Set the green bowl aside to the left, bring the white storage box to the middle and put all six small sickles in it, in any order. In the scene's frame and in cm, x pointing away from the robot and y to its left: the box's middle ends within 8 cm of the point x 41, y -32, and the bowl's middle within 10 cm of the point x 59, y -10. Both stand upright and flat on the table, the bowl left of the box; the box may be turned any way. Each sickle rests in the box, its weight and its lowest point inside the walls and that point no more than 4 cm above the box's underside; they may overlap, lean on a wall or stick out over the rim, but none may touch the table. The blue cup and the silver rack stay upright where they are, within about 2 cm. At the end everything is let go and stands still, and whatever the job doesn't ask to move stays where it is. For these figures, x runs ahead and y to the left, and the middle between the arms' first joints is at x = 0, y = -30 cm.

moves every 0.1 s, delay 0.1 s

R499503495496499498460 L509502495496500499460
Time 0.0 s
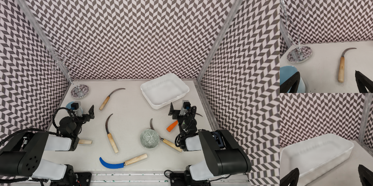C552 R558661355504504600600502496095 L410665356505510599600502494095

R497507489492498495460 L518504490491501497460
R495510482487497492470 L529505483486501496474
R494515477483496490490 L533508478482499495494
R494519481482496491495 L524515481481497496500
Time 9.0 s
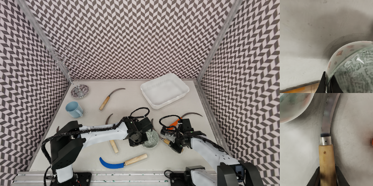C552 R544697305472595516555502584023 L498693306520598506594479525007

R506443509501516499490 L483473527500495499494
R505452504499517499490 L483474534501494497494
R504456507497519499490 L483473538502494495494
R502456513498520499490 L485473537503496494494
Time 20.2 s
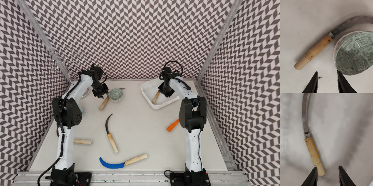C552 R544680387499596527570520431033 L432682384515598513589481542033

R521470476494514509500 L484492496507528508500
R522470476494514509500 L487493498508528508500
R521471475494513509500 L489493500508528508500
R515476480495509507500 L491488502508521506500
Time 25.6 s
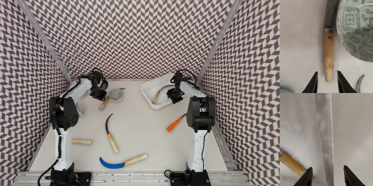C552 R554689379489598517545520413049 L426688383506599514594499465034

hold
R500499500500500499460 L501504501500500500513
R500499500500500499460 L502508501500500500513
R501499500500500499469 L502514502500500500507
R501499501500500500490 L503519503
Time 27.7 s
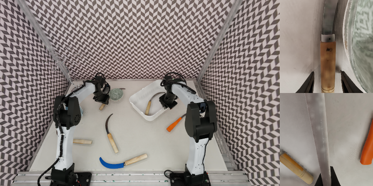C552 R537681355493600501565505424006 L428700384506599515594499466046

R466466488513490507494
R463468488514490508494
R466469491514491508494
R464471489513491509494
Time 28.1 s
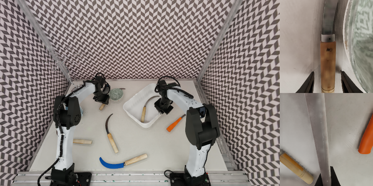C552 R529681345494600500573505432006 L428700384506599515594499466046

R463474490513491509494
R465476492513493510494
R465484491513492510494
R467489493512492510494
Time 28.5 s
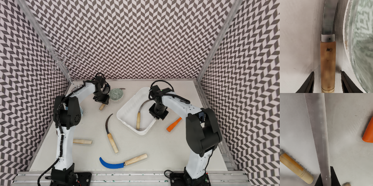C552 R521682338493600501579506439006 L428700384506599515594499466046

R469493494511493510494
R476489500509495509494
R483493504508497508494
R489495507507498507494
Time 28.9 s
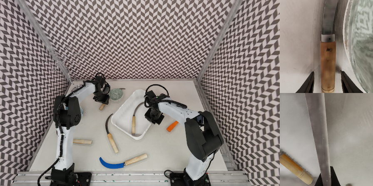C552 R515685334489599504582511444006 L428700384506599515594499466046

R491498507507498507494
R492498506506498506494
R494498505505498505494
R496498504505498503494
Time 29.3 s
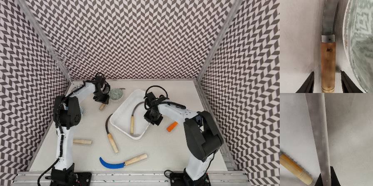C552 R513688335485599507582516445006 L428700384506599515594500466046

R497499503504498503494
R498501502503498502494
R499502501503498501494
R499502501503498501494
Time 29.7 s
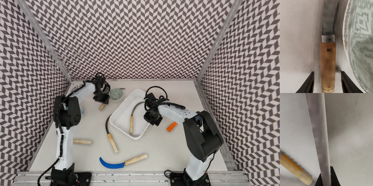C552 R512689335484598508582518445006 L428700384506599515594500466046

R499501501503498501494
R499501501502498501494
R499501501502498501494
R499501501502498501494
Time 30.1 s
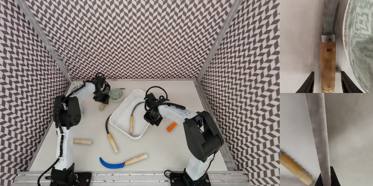C552 R512689336483598508582518445006 L428700384506599515594500466046

R499501501502498501494
R499501501502498501494
R499501501502498501494
R499501501502498501494
R499501501502498501528 L500500500500500500460
R499501501502498501528 L500500500500500500460
R500501501502498500521 L500500500500500500476
L500500500500500500478
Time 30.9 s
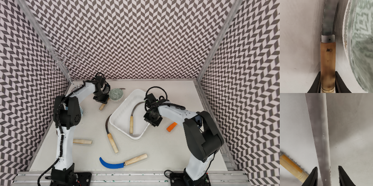C552 R512690336483598509582520446033 L428700384506599515594499466023

R500498500 L500500500500500500478
R501498499 L500500500500500500478
R501498499
R501498499
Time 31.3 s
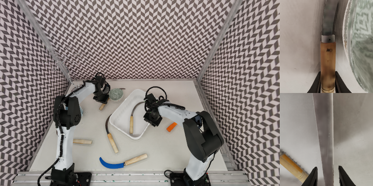C552 R512690336483598510583520447033 L428700384506599515594499466023

R503489498 L495496501
R504480497 L491493502
R507465496 L489474503
R508452497 L488456503
R513447499500503500500 L492440500
R519449497498505499500 L498433494
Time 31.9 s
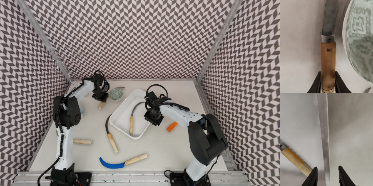C552 R513680335482598511583520448033 L426691386506599516594500466023

R528465496496507497500 L510444481498500500490
R535479495494508496500 L519454471
R535488494494507496500 L525463466
R534495498495507496500 L531462465
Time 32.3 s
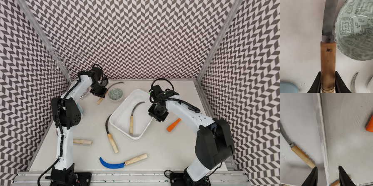C552 R521672335486599508579516441033 L430682382505599512594500466023

R532498501497506497500 L532461466503499499490
R530501503499506498500 L529463469504498499490
R531506503498506497500 L529468472505497499490
R531510501498506497500 L529472474505496499490
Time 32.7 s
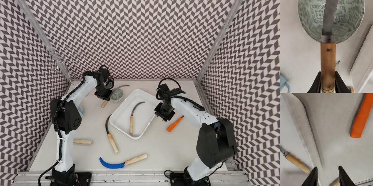C552 R530674335489599505576512436033 L442675372505599511594499465023

R529511503498506497500 L528476473504496499490
R529514504498506497500 L530477474505497499490
R529515505498507497500 L530476474506497498490
R528517505498506497500 L529477475506497498490
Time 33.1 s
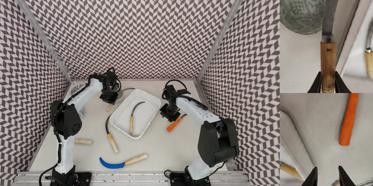C552 R539677336492600504572508431033 L453674363504599509594500465023

R529520505497507496500 L529478474506496498490
R528521505496506496500 L528480476506496498490
R527521505496506497500 L525482477505496498490
R521516503497505497500 L517482484505496498490
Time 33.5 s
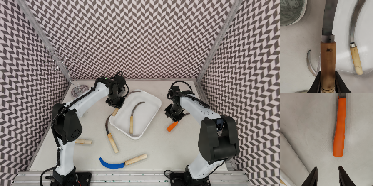C552 R546681337495600503568505427033 L462673355504599510594500465023

R518514502498504498500 L512486488505496498490
R516513502498503498500 L508489490505496498490
R516513502498504498500 L507490491505497499490
R515513501497504498500 L507489492506498498490
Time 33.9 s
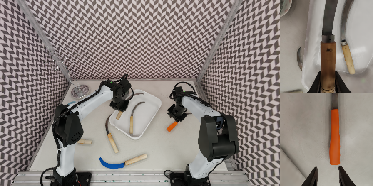C552 R551684338497600502565504424033 L468675351503599510595500467023

R513511500497503498500 L506487494506499498490
R511510500497503498500 L504487495506499498490
R511510500497503499500 L504486496506499498490
R511510500497503499500 L504486496505499498490
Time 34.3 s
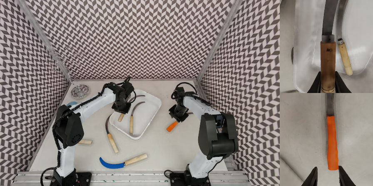C552 R554686339498600502564502423033 L471677348503599510595501468023

R511510500497503499500 L504486496505499498490
R509509499498503499500 L502485497505499498490
R507507499498502499500 L500485498505499498490
R506506498 L498484498505499498490
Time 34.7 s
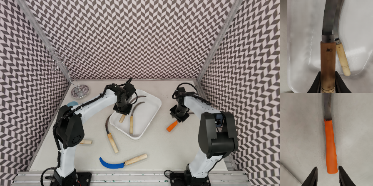C552 R556687339499600501563502422033 L472678347503599511595501468023

R505505498 L497483499505499498490
R505505498 L497482499505499498490
R505505498 L498481500505500498490
R504505498 L499483500504500498490
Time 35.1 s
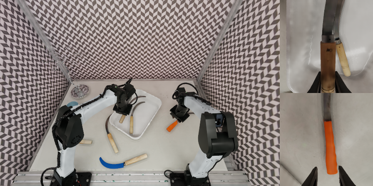C552 R556687339499600501562501422033 L472677347504599512595501469023

R503504499 L499489500503500499490
R501502499 L499497499
L499502499
L500503500
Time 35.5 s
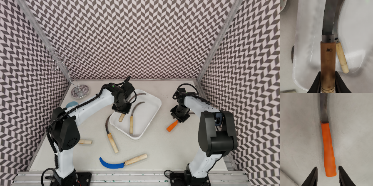C552 R557688339500600500562500421033 L472673347505599515595500469023

L500502500
L500502500
L500502500
L500502500
L500502500
L500502500
L500502500
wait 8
R500506500500500500514 L500512500
R500511500500499500514 L500523500
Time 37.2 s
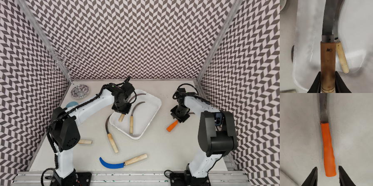C552 R557688339500600499562500421036 L472674347505599515595500469023

R500518500500499500508 L500535500
R501521501 L502537502
R501519503 L504534505
R500512505503498500500 L505523507
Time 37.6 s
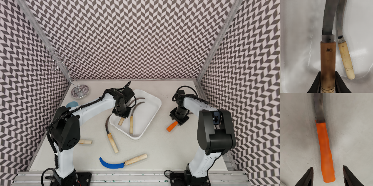C552 R557694337500600497562498421047 L470685345503599514595501469023

R500510506503498500500 L505520507
R500509505503498500500 L504517506
R500510504 L503519504
R500510503 L501519502
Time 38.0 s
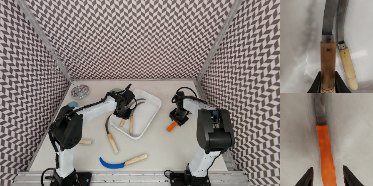C552 R557696338500600498562499422047 L471690346505599515595500469023

R501509504 L501517501
R500508503 L501515501
R500507503 L501514502
R501507502 L501514501
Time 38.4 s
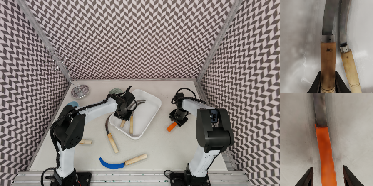C552 R557698338500600498563499422047 L471693346505599516595500469023

R501506503 L500514501
R500505502 L500512500
R500504502 L500509500
R500503502 L500506501
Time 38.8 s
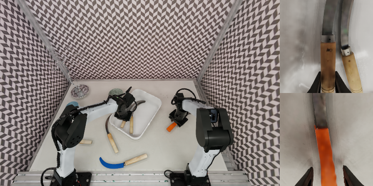C552 R557699338500600499563499422047 L472695346505599516595500469023

R500503502 L500506500
R500503502 L500506500
R500502501 L499505500
L499503500
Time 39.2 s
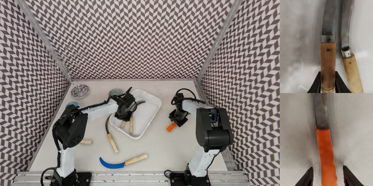C552 R557700338500600499563500422047 L472696346505599515595500469023

hold
hold
hold
hold
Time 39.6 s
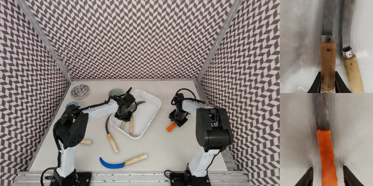C552 R557700338500600500563500422047 L472697346504599515595500469023

hold
R500500500500500500460 L500500500500500500514
R500500500500500500460 L500500500500500500511
R500500500500500500473 L500499500500500500510
R500500500500500500476
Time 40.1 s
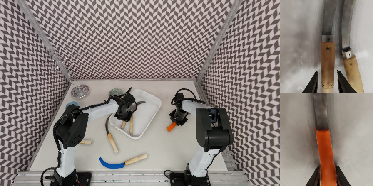C552 R557700338500600500563500422025 L472697346505599515595500469034

R500500500500500500476
R500500500500500500476
L499488498
L498477496
R499486500500497500490 L498461493500495499500
R498472500500494500490 L497446491501491499500
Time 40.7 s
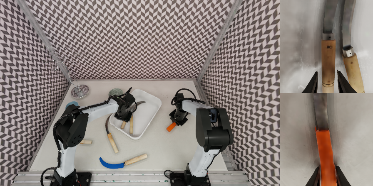C552 R557700338500600499563500423025 L471696345503599513595501469034

R488452500500488500490 L495438484501485498500
R479434503501483501490 L491439477501481498500
R468433504503481501490 L487454471500481500500
R461443499502481501490 L484467469499482501500
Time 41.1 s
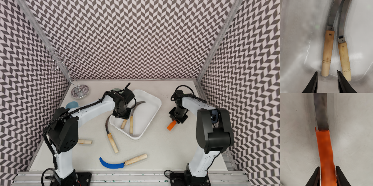C552 R553688340500600499573499432025 L470680341504599516599499484034

R459457492500483501490 L483477469499483501500
R473471490499489500490 L485486475498487501500
R472474493500490500490 L485489475499487501500
R467475497501489501490 L485490474500487501500
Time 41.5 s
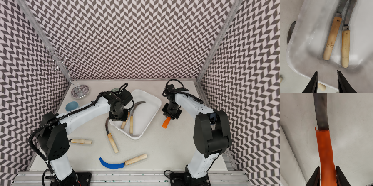C552 R542681338501600497583498444025 L467675335501599515600499497034

R458473500502487501490 L483490469500486501500
R466479501502490501490 L487489477501489500500
R467486499500490501490 L487491478501488500500
R466491497499490500490 L485494476501487500500
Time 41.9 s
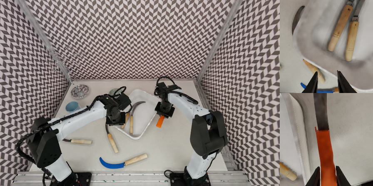C552 R531675339500600500589500455025 L463674328499599515600500508034

R458491498500488500490 L483497470501486501500
R465490499501490501490 L487495478501489500500
R465490499501490501490 L488497480502488500500
R465490500500490501490 L486501479502486500500
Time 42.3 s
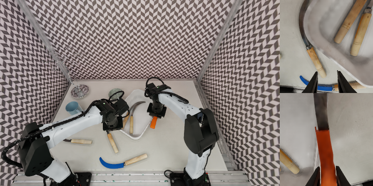C552 R519675338501600499594499467025 L460674320497599514598500519034

R457491501500488501490 L484505473501485501500
R465492498500490501490 L489501481502489500500
R465492497500489501490 L491505485503488499500
R465492497500489501490 L491511486503487499500
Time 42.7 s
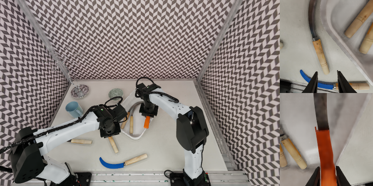C552 R508675338501600499597498478025 L456677314494599513595501530034

R460491499500488501490 L489516483503486500500
R465492497501490501490 L492510488503489499500
R471492496500491501490 L496508494504489499500
R477492496500492501490 L498507498504490498500
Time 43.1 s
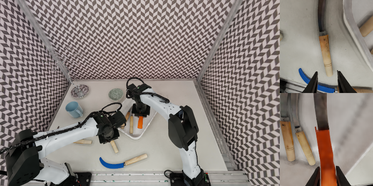C552 R498675339501600499599499488025 L454682309492599512592503539034

R478492499500493501490 L497509498503491499500
R479492497500493501490 L496509497502493500500
R482492496500494501490 L497507498502494500500
R485492496500495501490 L497506498502495500500
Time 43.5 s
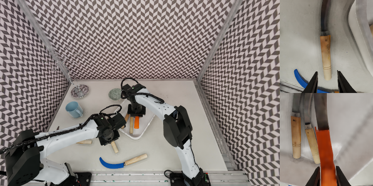C552 R491676339501600499600499495025 L453685309492599514588500547034

R487492497500496501490 L497507497501496501500
R487492498500496501490 L496507497501496501500
R487492497500496501490 L496507497501497502500
R487492497500496501490 L495508496500497502500
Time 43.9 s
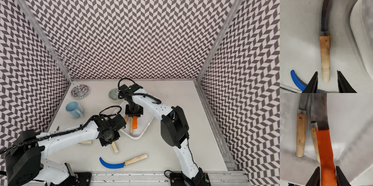C552 R489675339501600499600499498025 L454687308493599515587499550034

R490492497500497501490 L496506496500498502500
R492492497 L495505496
R495492497 L495504497
R495492497 L495504497
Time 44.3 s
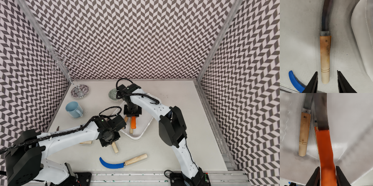C552 R487675339501600499600499500025 L454687308493599515586498552034

R495492497 L495503496499499503500
R495492498 L494503496499499503500
R495494498 L495503496
R497496498 L495502497
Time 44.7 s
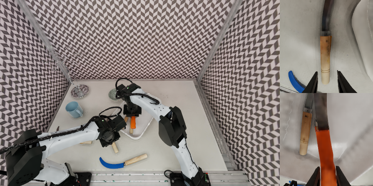C552 R486674338501600499600499501025 L453688308492599515585499552034

R499498498 L497501498
L497500498
L498500498
hold
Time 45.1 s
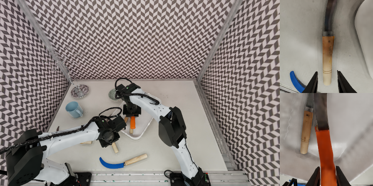C552 R486674338501600499600499501025 L453688308491598515585500552034

hold
hold
hold
R499509500 L500505501500501500513
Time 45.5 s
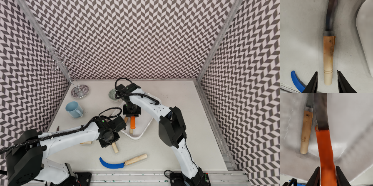C552 R486674338501600499600499501025 L452688307490598515585500552034

R499519500 L500511502500501500513
R500531500 L501517503500501500507
R499534501 L503519506
R497529504 L505517508502501498500
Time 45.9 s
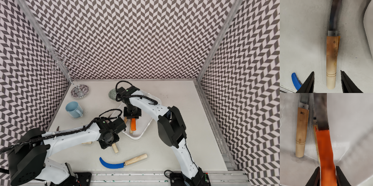C552 R487682336503600496600497501025 L451693306488598512585504552045

R495518506503500503490 L506510508503501497500
R495515506503500503490 L506508508503501497500
R496515504502500502490 L505507508503501497500
R498517502 L504508508502501498500
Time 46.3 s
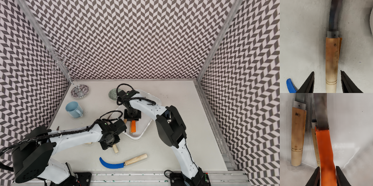C552 R486687338501600498600499501025 L452696307489598514585502552045

R499517501 L504507507
R499516501 L504506507501502498500
R500517501 L503505507502502498500
R500517501 L502506506
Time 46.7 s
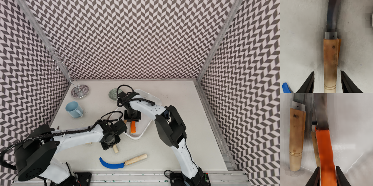C552 R485689338500600499600500501025 L452698307489598514586502551045

R501518500 L502506506
R501518499 L503505507
R502515499 L503503507
R501512499 L503501507
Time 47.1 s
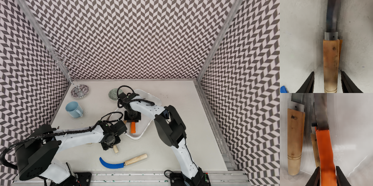C552 R485691338500600500600500501025 L452700307489598514586502551045

R501510499 L502500506
R502510499 L502500506
R502510499 L501500505
R502509499 L501500503
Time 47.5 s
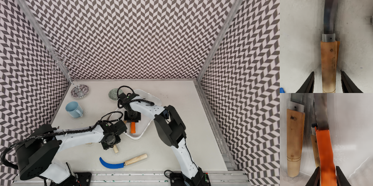C552 R485693338500600500600500501025 L452700308490598515586501551045

R501506499
R501502500
hold
hold
